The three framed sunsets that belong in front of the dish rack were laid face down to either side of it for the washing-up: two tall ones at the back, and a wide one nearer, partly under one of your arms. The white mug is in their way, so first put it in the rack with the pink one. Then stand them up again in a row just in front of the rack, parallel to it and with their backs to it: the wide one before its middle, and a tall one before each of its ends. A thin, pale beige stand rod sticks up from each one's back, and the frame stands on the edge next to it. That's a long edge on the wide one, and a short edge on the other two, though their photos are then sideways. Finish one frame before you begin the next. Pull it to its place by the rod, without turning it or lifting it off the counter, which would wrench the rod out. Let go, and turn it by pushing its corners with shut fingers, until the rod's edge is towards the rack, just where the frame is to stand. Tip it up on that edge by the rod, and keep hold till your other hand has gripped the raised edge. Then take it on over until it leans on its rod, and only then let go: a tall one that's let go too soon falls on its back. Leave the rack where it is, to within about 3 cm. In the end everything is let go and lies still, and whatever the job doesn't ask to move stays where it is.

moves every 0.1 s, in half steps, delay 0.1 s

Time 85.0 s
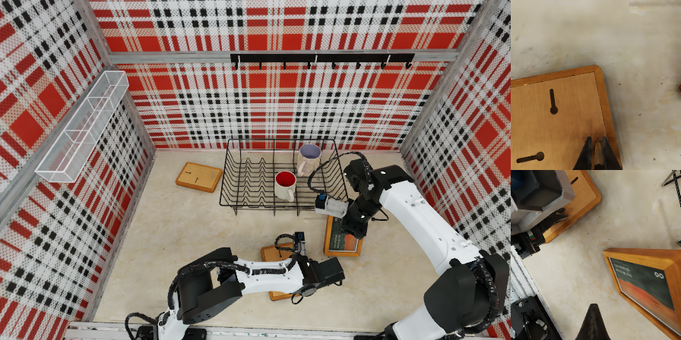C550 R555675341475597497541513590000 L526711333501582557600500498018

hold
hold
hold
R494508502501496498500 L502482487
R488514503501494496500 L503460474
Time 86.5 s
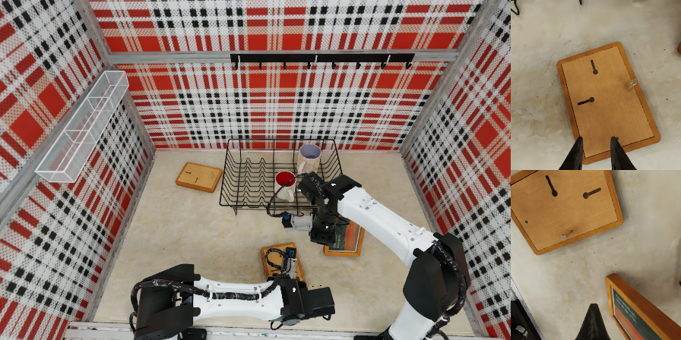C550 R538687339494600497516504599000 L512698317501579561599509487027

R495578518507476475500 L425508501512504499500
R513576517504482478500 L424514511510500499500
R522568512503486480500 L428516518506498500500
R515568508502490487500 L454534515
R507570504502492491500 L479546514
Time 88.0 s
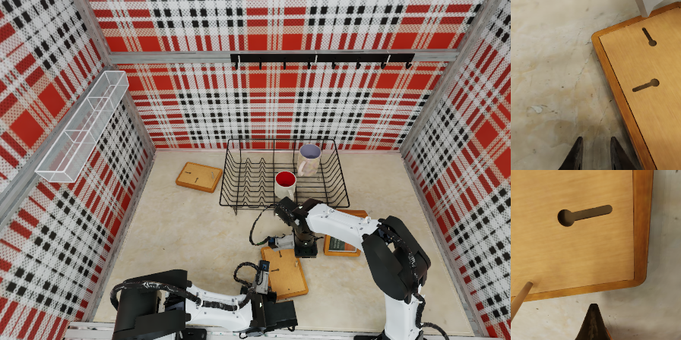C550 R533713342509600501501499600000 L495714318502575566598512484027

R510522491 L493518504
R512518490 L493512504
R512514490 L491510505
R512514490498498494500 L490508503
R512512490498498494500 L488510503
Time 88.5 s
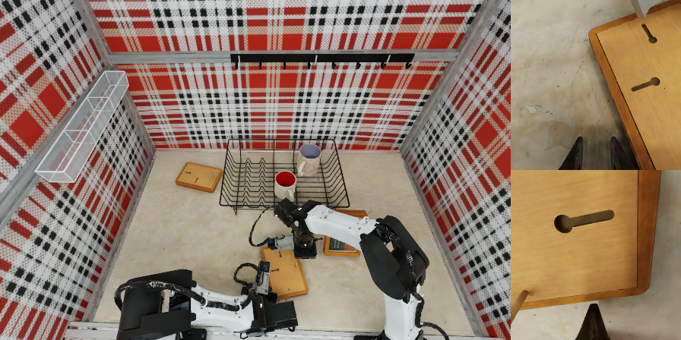C550 R533715342509600501501499600000 L496716318502575567598511484027

R512512490498498494500 L488510503
R512512490 L488510503
R514514492 L488508503
R514514492 L488508503
R510512493 L490508503
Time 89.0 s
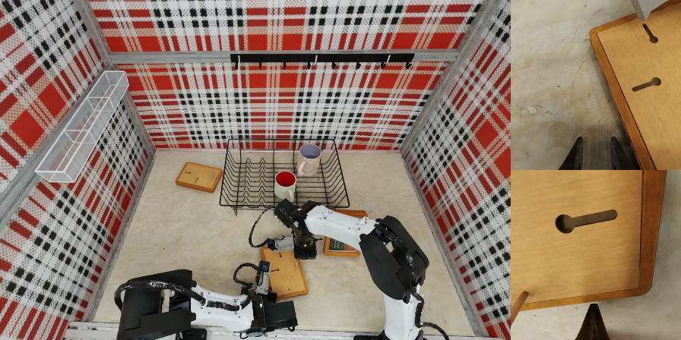C550 R533715342509600501501498600000 L495716318502575567598511485027

R509508493 L492506502
R509508493 L492506502
R509508493 L492508502
R509508493 L492506502
R509508493 L492508502
R507506494 L492506502
R504504499 L492506502
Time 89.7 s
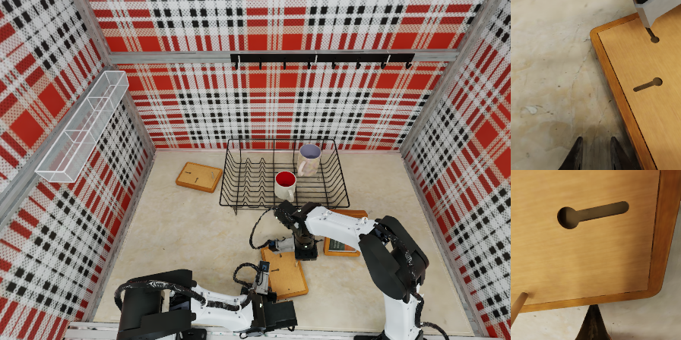C550 R534716341511599501501499600000 L495716318502575567598511485027

L492506502
L492506502
L492506502
L492506502
L496504501
hold
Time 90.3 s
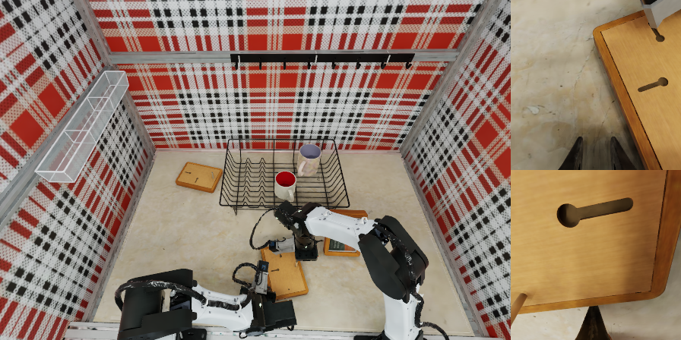C550 R535716341511599501500499600000 L494716318501575566598512485027

hold
hold
R497498505 L509500495500498500472
R496496507498500499500 L516500491501498502472
R484496517 L533498484501498502491
R475492528496500501500 L550492477
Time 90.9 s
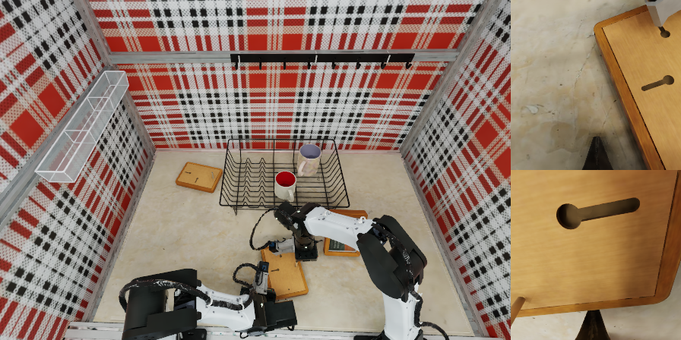C550 R534717341512599500500500600000 L495718318499575566598514486000

R459488532497500505500 L555492468501500498500
R454490528496498509500 L548492463504502499500
R450490523497498511500 L541492461505504503500
R446492515495498512500 L545492460
R439492511496498514500 L550490465502504501500
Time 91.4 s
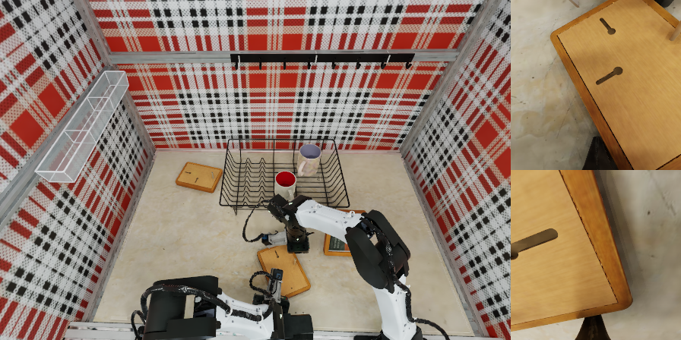C550 R528717348510599500499500600000 L504717313500573568597515484000

R433492507496500514500 L553490468502506501500
R432494501496500514500 L554490478502508501500
R429494498494500514500 L554488485505510503500
R428494489494500514500 L557488494505508503500
R429492485494502514500 L558488500505510505500
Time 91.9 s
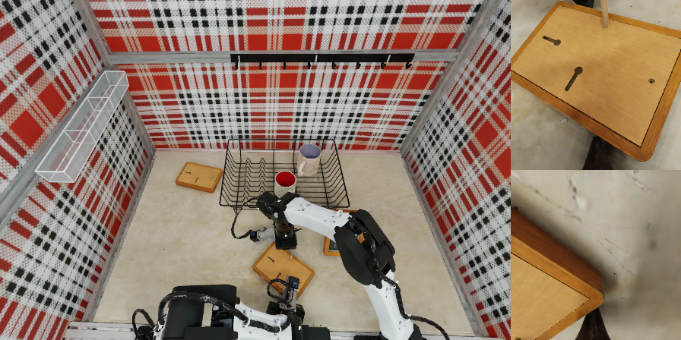C550 R517718351504600501496499600000 L515717309502572569597516480000

R429492477494502514500 L563488509507510502500
R428492475494502514500 L563488515507508502500
R435492475494502514500 L557488519506508500500
R441492475494502514500 L554488522506506498500
R455492480495504512500 L539490520506504498500
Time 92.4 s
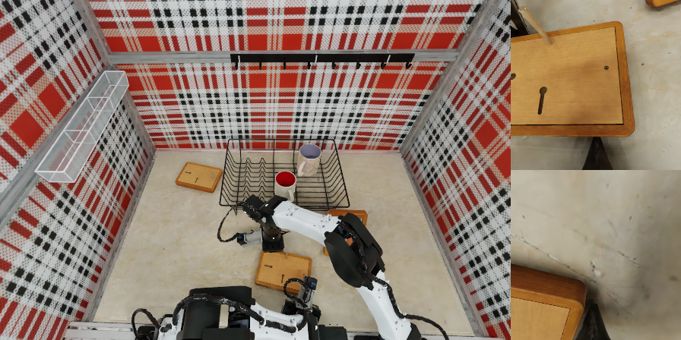C550 R505718348499600500493499600000 L526717310505571570595518475000

R463492486495504512500 L532490516504504499500
R468492490497504511500 L522490512
R473492493496504509500 L519490509
R485492490493504506500 L511486503
R496492487492502502500 L504484499502500499500
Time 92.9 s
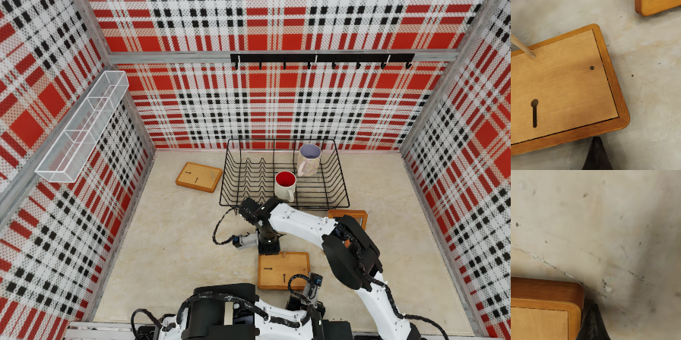C550 R502718346497600499493500600000 L529717312506570571595519473000

R502456506496502501500 L500460479498500501500
R506420527500502500500 L499438461495502504500
R508394529507504502500 L502424464489508499500
R514388521515506500500 L504418472483516492500
R526424505510506497500 L503434482483514490500
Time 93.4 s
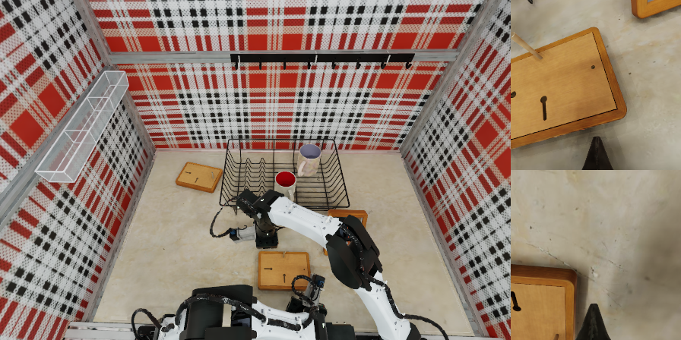C550 R501709349496600501492498600000 L529712310505571570594521472000

R520408505520506505500 L499454484480520489500
R510386514531508514500 L496472487478526490500
R504382515536508517500 L495480489476528490500
R509378516541512520500 L507468490478532481500
R513386511541512520500 L517460487478534475500
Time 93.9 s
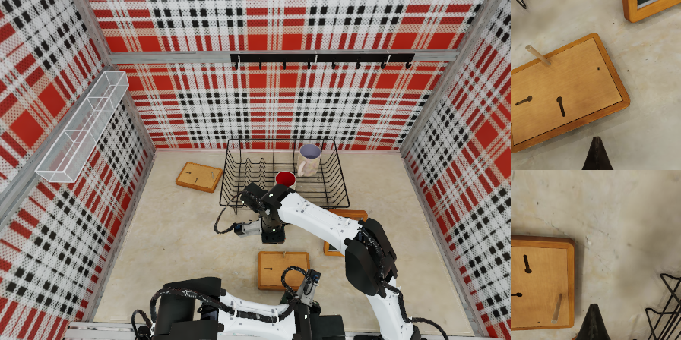C550 R505696349496599512494487599000 L525706310515576563590516460000

R520390505540512518500 L515462485480538473500
R524386504543514519500 L513462494481538470500
R525384501546514522500 L513462502485538469500
R530388496544516523500 L514462506486536466500
R533392491545516525500 L515456515491534463500
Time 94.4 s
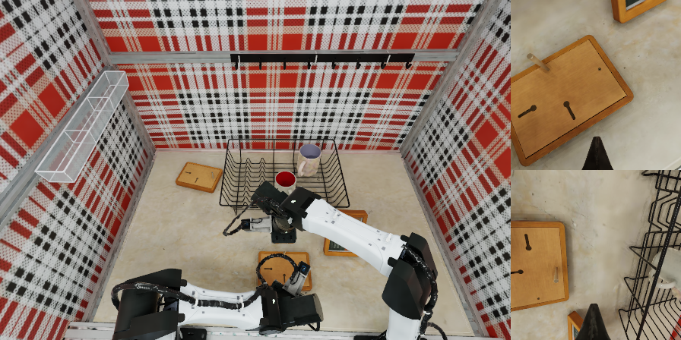C550 R512680347491594533499467594000 L521704312531580552583504444000

R536396488545518527500 L511450524494532458500
R537404485543518527500 L511446530496530455500
R536412479544518531500 L507440538503530453500
R533420476545516533500 L506436544509530452500
R528430475543514534500 L508436541512530453500
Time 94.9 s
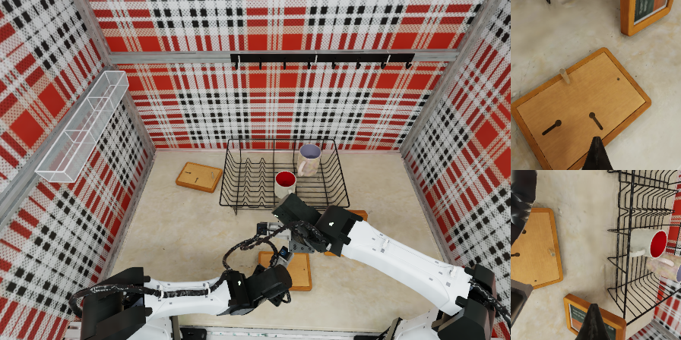C550 R521667340486584552507448585000 L513702321547575546577490437000

R509448466543508535500 L510430541522538452500
R492466459544502537500 L511424538530546454500
R472492454538496533500 L518434528534550459500
R460500462534494530500 L532440516534554465500
R452500472532496530500 L541448507534554472500
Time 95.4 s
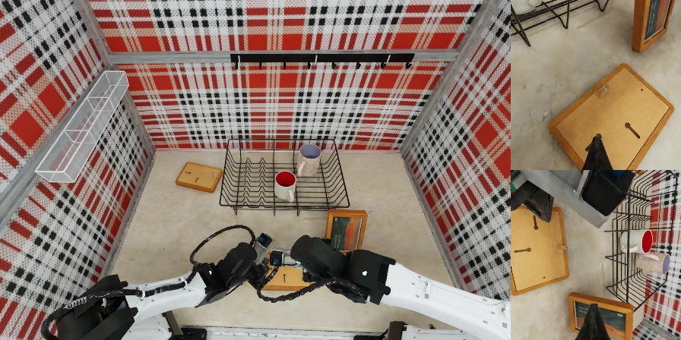C550 R524669326476572565506434575000 L505700332562564545567486427000

R459506472527496528500 L540450503534550474500
R464508469524494526500 L536454502533544476500
R468510468522494527500 L534452503533542476500
R471498477518498526500 L536448502529536477500
R483498478518498526500 L536458502525532478500
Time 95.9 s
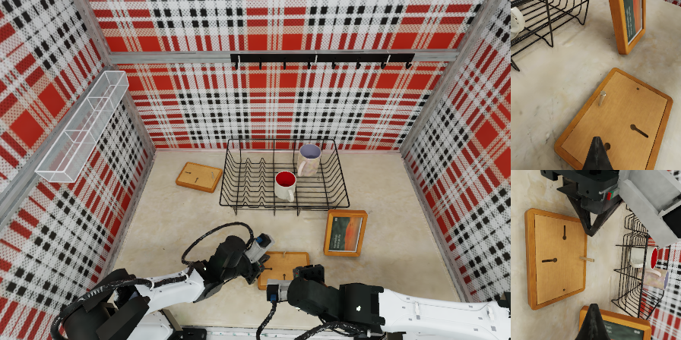C550 R520682316468565569496427568000 L505701335573557539551492415000

R492494479516500529500 L535466500522528481500
R502502477516498527500 L532474501520526482500
R499496482513500525500 L530472502518522482500
R495488489512502526500 L530466502518520482500
R489476497510504526500 L529460500516518483500
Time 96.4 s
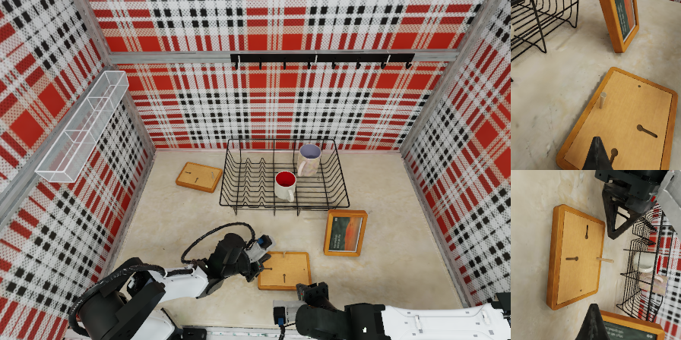C550 R523690309463561570491423563000 L507703336576555535544497410000

R492474500508506527500 L529464500514516484500
R494474502508506527500 L530468502512514484500
R496476499507506525500 L530472502510512485500
R498478501507506523500 L530470502510512485500
R496476501507506523500 L530468504510510485500
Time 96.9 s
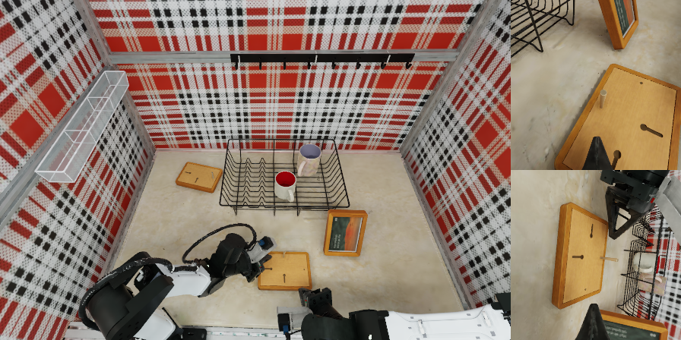C550 R525692307460558571491421560000 L507706336576555534542498409000

R498478501507506523500 L530468504510510485500
R496478501505506524500 L532466503510510485500
R492474502505506524500 L530460504510510483500
R489470505503508524500 L531456506512510482500
R487468506503508524500 L531454506512510482500
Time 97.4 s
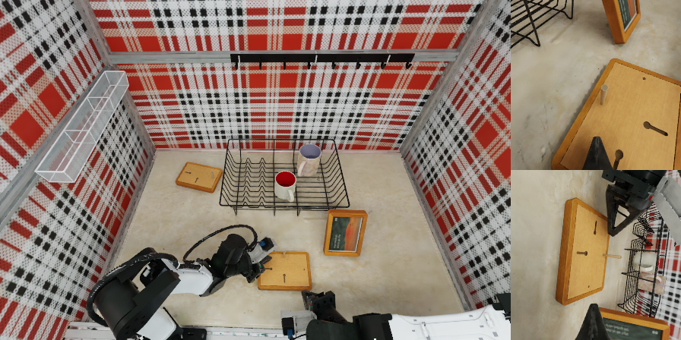C550 R527693306459557572490419558000 L507708336575556533542498409000

R487470506502508522500 L532454503512510482500
R487470506502506522500 L530454504512510482500
R487470506502506522500 L530454504512510482500
R487470506502506522500 L530454504512510482500
R487472506502506520500 L530456502512510482500
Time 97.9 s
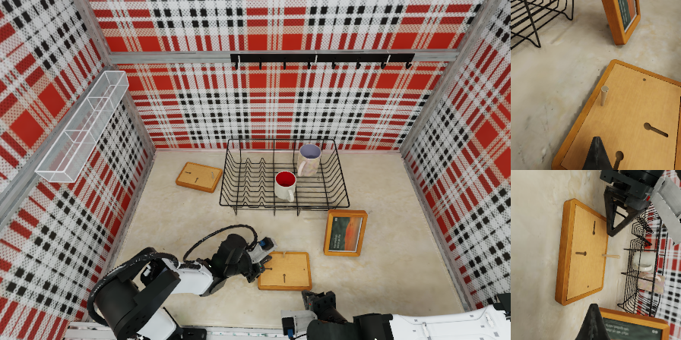C550 R527693306459556572491419558000 L507708337576556534542498409000

R487472506502506520500 L530456502510510483500
R487472506502506520500 L530456502510510485500
R487472506502506520500 L528456502510510485500
R487472506502506520500 L528456502510510485500
R487472506502506520500 L528456502510510485500
R489476505501506518500 L530456502510510485500
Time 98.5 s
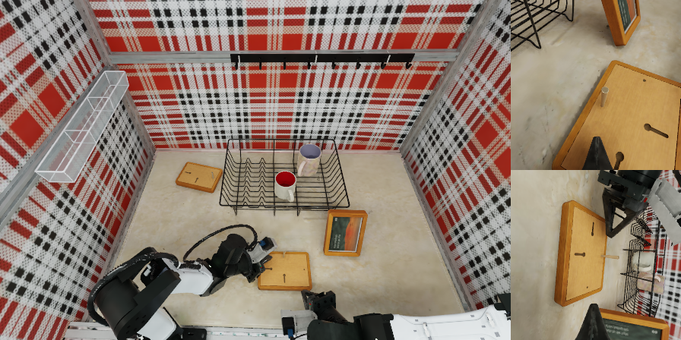C550 R526692306458555572493419558000 L508708337576556534542498409000

R491482505502506514500 L528456502510510485500
R495490504502504508500 L526458505510510485500
R497494503 L526458505510508485500
R496496501 L528458502510510485500
L528458502508508485500
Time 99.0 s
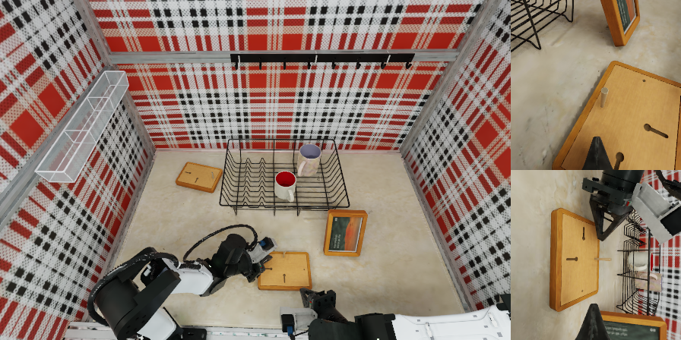C550 R525690307456552573500418557000 L508708337576555534541499409000

L526460503508508485500
L526460503508508485500
L526460503508508485500
L526460503508508485500
L524460504508508485500
L522462504508508485500
L517470501505506490500
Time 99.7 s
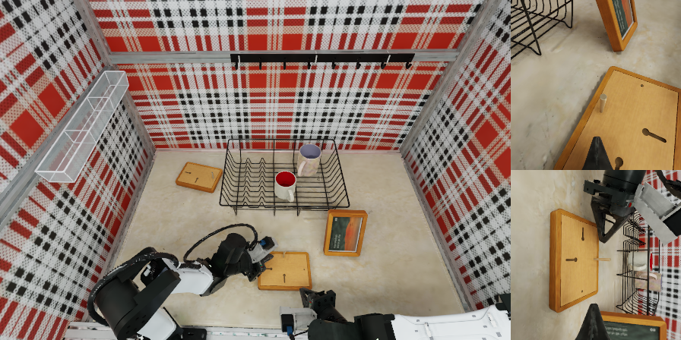C550 R525690307456551574500418557000 L509706337578553534540499408000

L513478501504504493500
L511480501504504493500
L511482501502504493500
L511482501503504495500
L509484502503502495500
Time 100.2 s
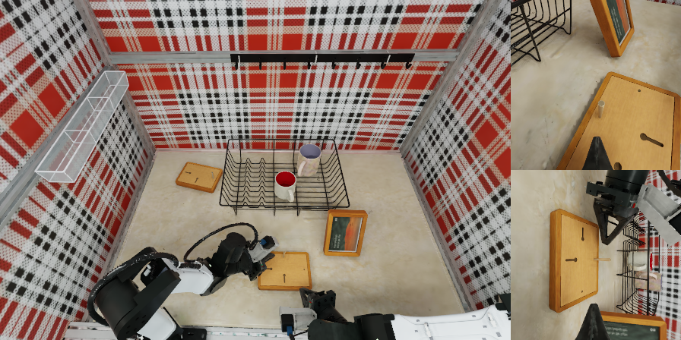C550 R525690307456551574500418557000 L510705337579551533539499408000

L509484502503502495500
L506486500
L506486500
R500498500498500501540 L516492504503502495536
R500498500498500501540 L523498506503502495536
R500498500500500500540 L536510510503502495522
R500498500500500500525 L542516515
